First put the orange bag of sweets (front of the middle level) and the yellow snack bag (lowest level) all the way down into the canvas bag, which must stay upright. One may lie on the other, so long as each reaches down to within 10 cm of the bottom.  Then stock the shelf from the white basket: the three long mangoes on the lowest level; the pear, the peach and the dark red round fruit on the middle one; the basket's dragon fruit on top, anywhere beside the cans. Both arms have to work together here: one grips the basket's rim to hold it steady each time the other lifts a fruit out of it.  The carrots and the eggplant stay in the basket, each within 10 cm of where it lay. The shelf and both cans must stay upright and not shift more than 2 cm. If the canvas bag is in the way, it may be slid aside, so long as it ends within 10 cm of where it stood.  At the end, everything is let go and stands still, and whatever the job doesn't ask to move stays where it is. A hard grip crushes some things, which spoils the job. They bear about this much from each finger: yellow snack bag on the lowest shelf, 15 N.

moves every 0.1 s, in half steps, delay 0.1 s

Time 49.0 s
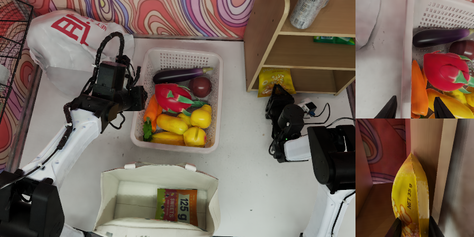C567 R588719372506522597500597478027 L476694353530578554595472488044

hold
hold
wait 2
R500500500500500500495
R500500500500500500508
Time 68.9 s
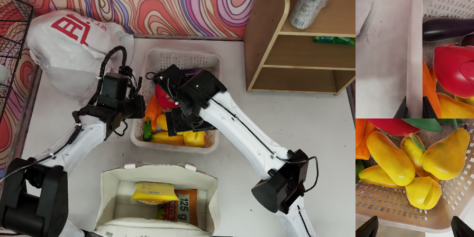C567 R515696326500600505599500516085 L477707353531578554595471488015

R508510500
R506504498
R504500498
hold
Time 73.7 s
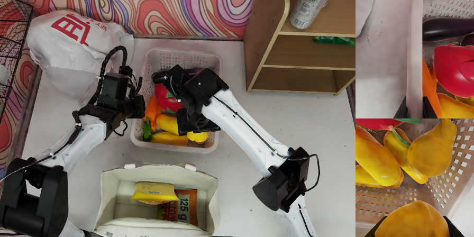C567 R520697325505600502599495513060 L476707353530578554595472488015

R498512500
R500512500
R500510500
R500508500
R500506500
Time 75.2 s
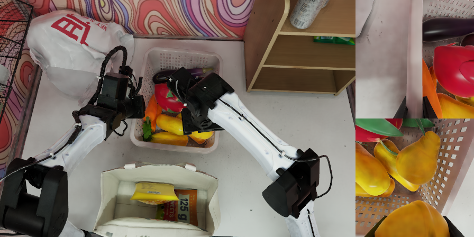C567 R525696329507599514599491510060 L476707353530578554595472488015

R577418562558508507500
R577428562558506505500
R577434562558506503500
R577430560558506503500
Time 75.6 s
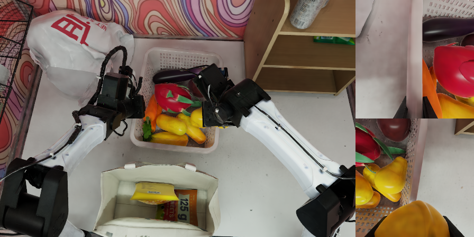C567 R538689334507594534600492503060 L476707353530578554595472488015

R577426562560506503500
R579424562562506503500
R581424560562506503500
R581422560562506503500
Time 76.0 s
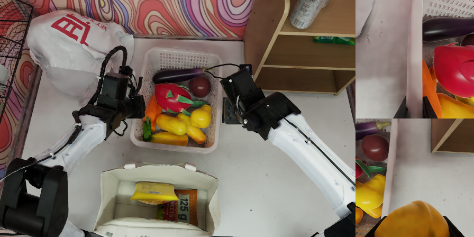C567 R551686338509586551600491498060 L476707353530578554595472488015

R579418560564506503500
R579416558564506501500
R579414556564506501500
R581412556566506501500
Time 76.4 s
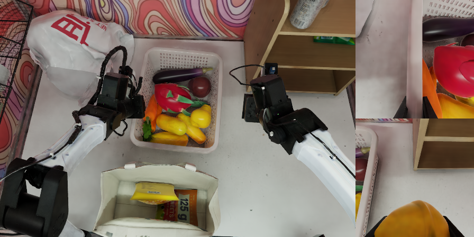C567 R565683343511574566599493492060 L476707353530578554595472488015

R581410554566506501500
R581406552568506500500
R577402550570504500500
R575398548570504500500
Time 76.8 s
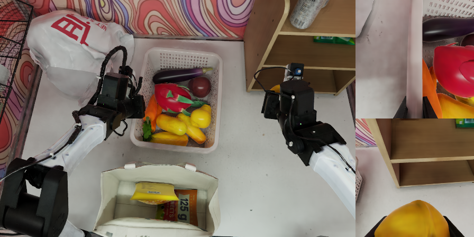C567 R579680348516560578599493485060 L476707353530578554595472488015

R574394544570502500500
R574390542572502500500
R576388538572502498500
R574386534574502496500
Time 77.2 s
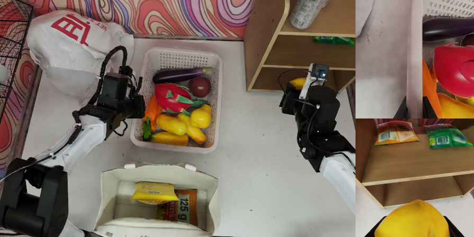C567 R593678352520544588598497479060 L476707353530578554595472488015

R574386534574502496500
R574396534572502494500
R574412532566504493500
R574418528564504493500
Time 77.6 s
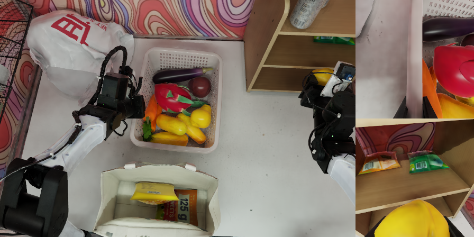C567 R607673357525523594596503473060 L476707353530578554595472488015

R567424527558504491500
R563426525554504491500
R551430523548502492500
R543428524546502492500
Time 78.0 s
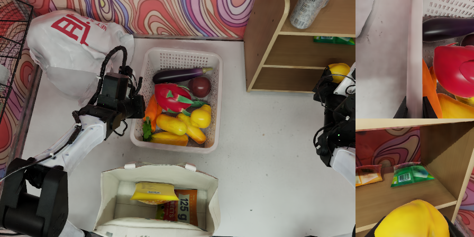C567 R620675362530510595595506469060 L476707353530578555595472488015

R536418528546500492500
R534408532548500492500
R532418544544502492500
R531434548538502492500
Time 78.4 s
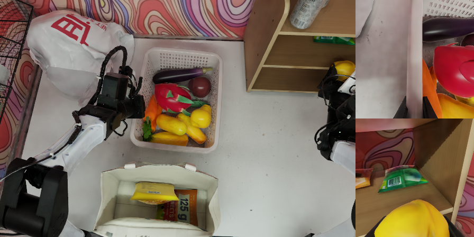C567 R626677367532503595594507468060 L476707353530578555595472488015

R522438539532502492500
R518440535528500495500
R514452537522500495500
R512460533520500495500
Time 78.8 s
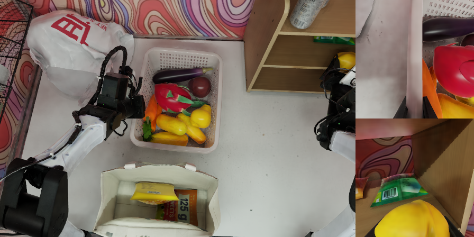C567 R629676374533497594594508468060 L476707353530578555595472488015

R509466528518500497500
R507466524516500497500
R507468522514500497500
R505470518514500497500
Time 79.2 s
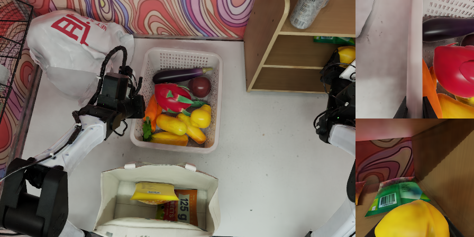C567 R630676379533494594594508468060 L476707353530578555595472488015

R505472516512500497500
R505474516512500497500
R505476518512500497500
R505478520512500497500
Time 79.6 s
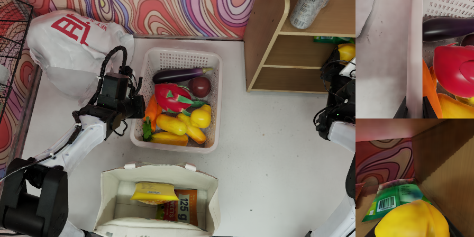C567 R631676381533494594594508468060 L476707353530578555595472488015

R503478514512500497500
R502478508510500497500
R502480504508500498500
R502480504508500498500
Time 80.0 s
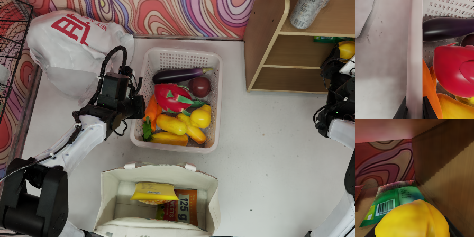C567 R631676382533492594594509468060 L476707353530578555595472488015

R500480504508500498521
R500480504508500498521
R500480502508500498513
R502482500506500498500
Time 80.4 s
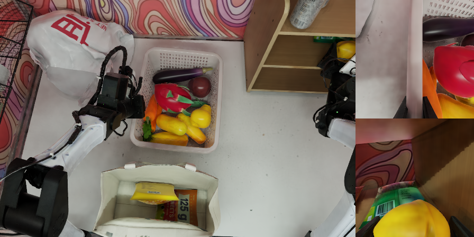C567 R631676383533492594594509468079 L476707353530578555595472488015

R502482500506500498500
R500482500506500498500
R500482500506500498500
R500484498
R500484498
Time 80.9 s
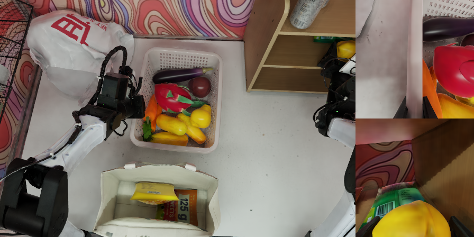C567 R631676383533491594594509468080 L476707353530578555595472488015

R500486498
R500488500
R500490500
R500494500
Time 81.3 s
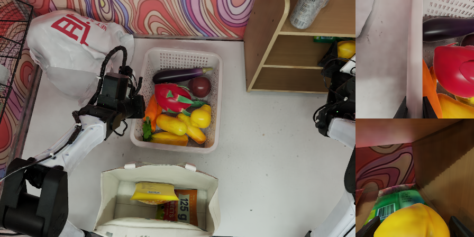C567 R631675383533489594594509468080 L476707353530578555595472488015

hold
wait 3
R493494484
R490486468504500498500
R485492445500502502500
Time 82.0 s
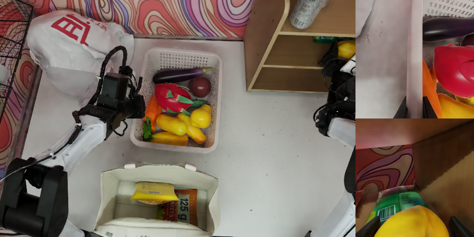C567 R631674383533489594594509468080 L476707353530578555595472488015

R482496423496506504500
R470490417494510508500
R462490422493514512500
R444500433489514517500
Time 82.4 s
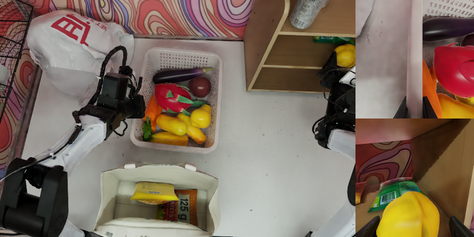C567 R629675373535492594594509466080 L476707353530578555595472488015

R433516439481514521500
R433532445477516523500
R435542449473518525500
R437550451471518526500
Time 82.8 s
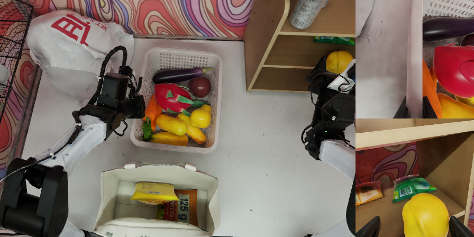C567 R616672366538497593592514463080 L476707353530578555595472488015

R439554451469518526500
R439556451469520526500
R441556449469520526500
R441554451469520524500
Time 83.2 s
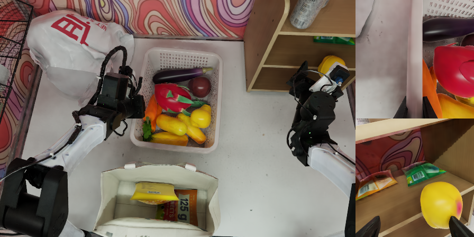C567 R603675362540510591589520458080 L476707353530578555595472488015

R443544451471520522500
R442532455475522521500
R442522455477522521500
R441520453479522521500
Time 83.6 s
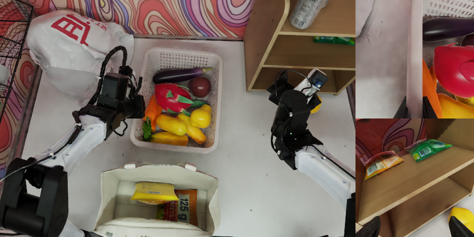C567 R589680357542525587585524452080 L476707353530578555595472488015

R443522449477522519500
R443524449477522517500
R445526449475522517500
R445532449475524515500
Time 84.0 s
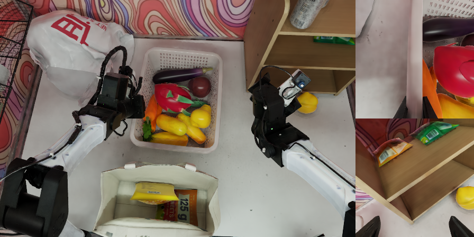C567 R575680354541536584579531448080 L476707353530578555595472488015

R445546447471524512500
R447552445468522510500
R451550442468522508500
R453542442470522508500
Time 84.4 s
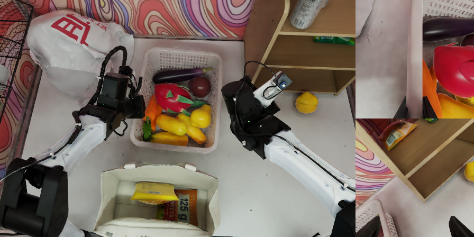C567 R561681351539547579572537442080 L476707353530578555595472488015

R453538442470522506500
R453538442470522504500
R453538440470520504500
R453542440468518504500
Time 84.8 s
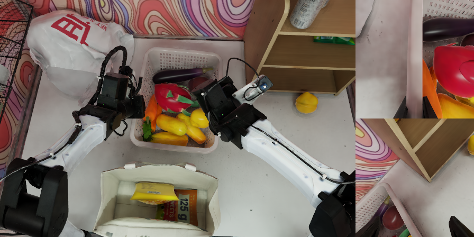C567 R547683348538558572565539434080 L476707353530578555595472488015

R453544438468518504500
R451544440468516504500
R453546440468516504500
R453550440468516506500
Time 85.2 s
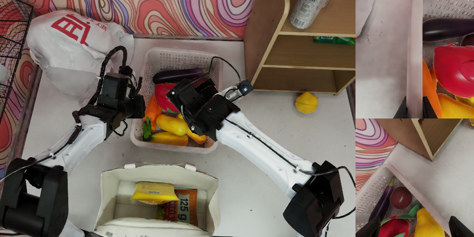C567 R534686345535567565557540428080 L476707353530578555595472488015

R459552444470514506500
R481546449476512499500
R492548452478510497500
R498544458480510495500
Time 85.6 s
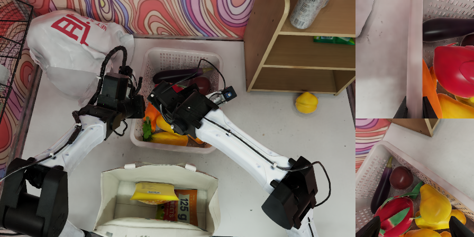C567 R523691341530575559550540423080 L476707353530578555595472488015

R496542464482508495500
R496540464484506493500
R504534466485504489500
R510532465485504487500
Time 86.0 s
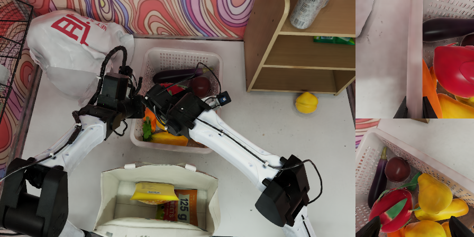C567 R518695340527579555545540420080 L476707353530578555595472488015

R514530467485502487500
R518532467485502485500
R518536467485502483500
R518540465485502483500
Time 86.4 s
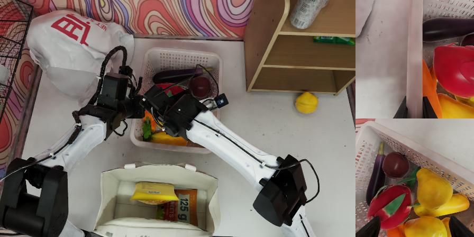C567 R517696339526580554544540420080 L476707353530578555595472488015

R520540465485502481500
R522534467485502481500
R526530469487502481500
R527526471487502481500
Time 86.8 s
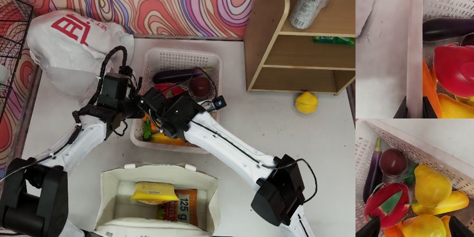C567 R516698338526581553544539419080 L476707353530578555595472488015

R527524471487500481500
R528524470487500481500
R527522473489500483500
R525518477489502485500
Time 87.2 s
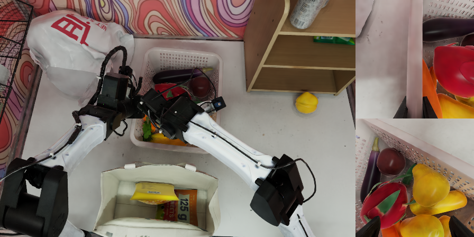C567 R516699337527581552544538419080 L476707353530578555595472488015

R521512483491502486500
R516504491496502492500
R508496498
R502492502
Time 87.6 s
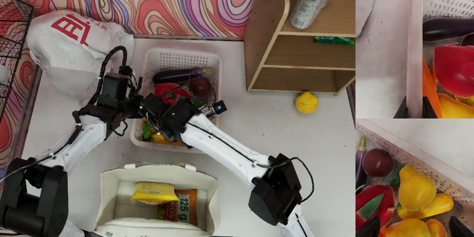C567 R519702334532582547546530416080 L476707353530578555595472488015

R502492504
R500492504
R500492504
R500492504
R500492504
R500494504
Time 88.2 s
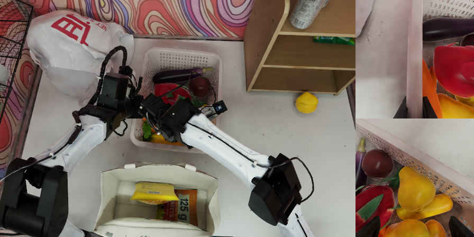C567 R519702334533582547546530416080 L476707353530578555595472488015

R500494502
R500494502
R498494502
R498494502
R498494502
R498494502
R498494502
R498496502
R498496502
R498496502
R505516514
R509536528502502504500
R514546529502504502500
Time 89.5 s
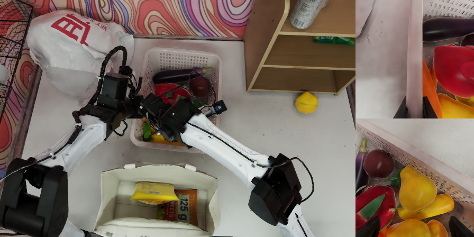C567 R518702335532581549545532417080 L476707353530578555595472488015

R521552527
R523550525498504498500
R521554521
R523554519494502496500
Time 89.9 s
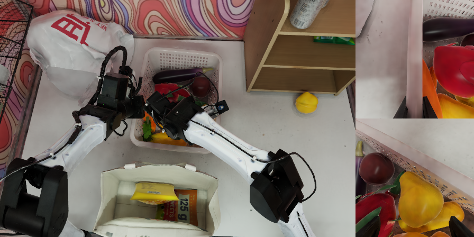C567 R521707339532581549542534416080 L476707353530578555595472488015

R527562515492502492500
R522558507492502492500
R516552503490500493500
R512550497489498491495
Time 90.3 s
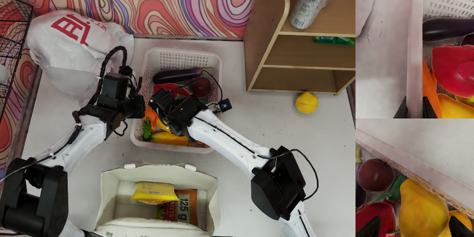C567 R523709341532581549540536416080 L476707353530578555595472488015

R510548495489498491495
R510546495489498491490
R510546495489498491490
R510540495492498492490
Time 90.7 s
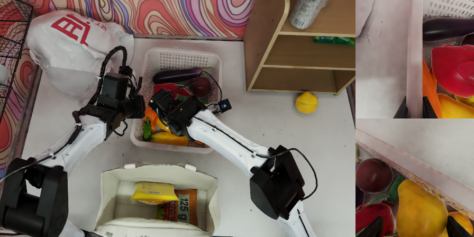C567 R523710341533581548541534415070 L476707353530578555595472488015

R508526498494500496490
R506510498498500498490
R502502498498500500490
R502502498498500500490
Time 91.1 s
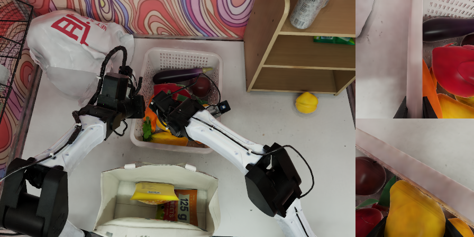C567 R524714341535581547542531415057 L476707353530578555595472488015

R500502496498500500490
R500500498498500500490
R500500498498500500495
R500500498498500500495
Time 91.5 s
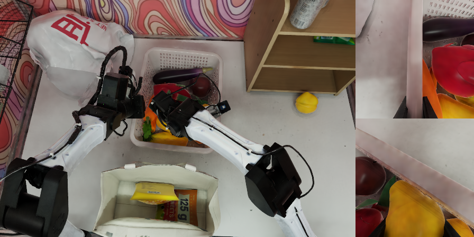C567 R524714341535581547542531415054 L476707353530578555595472488015

R506486492496500498495
R511472487494500494505
R517450481490500493500
R521430477489500491500
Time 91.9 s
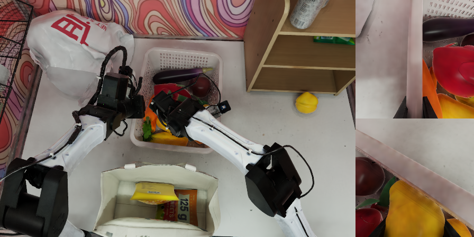C567 R524714341535582546542530414054 L476707353530578554595472488015

R510408491498500496500
R498396506506500502500
R496416508508500504500
R498446506506500502500
